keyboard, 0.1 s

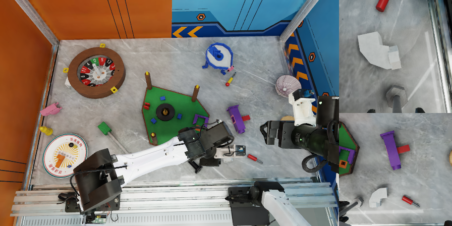R 319 551 162, -6 89 45, 100 7 0, 93. L 178 734 117, 52 85 -4, -9 1 -100, 34. Camera 837, 0 93 36, 100 0 0

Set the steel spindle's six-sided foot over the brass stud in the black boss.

L> x1
